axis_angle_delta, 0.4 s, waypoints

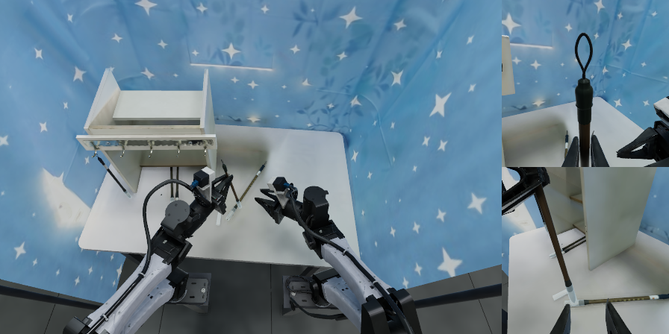R 254 -30 192, 50 83 -24, 85 -52 -7, 30. L 262 70 283, 81 -58 5, -58 -80 14, 9. Camera -117 10 947, 53 0 -85, 3 -100 2

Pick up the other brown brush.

right position: 4.0 1.6 -3.2; rotation: -0.14 0.77 -0.62 27.4; gripper: 3.0
left position: -0.4 11.2 -3.2; rotation: 0.23 0.02 0.97 29.9; gripper: 0.0
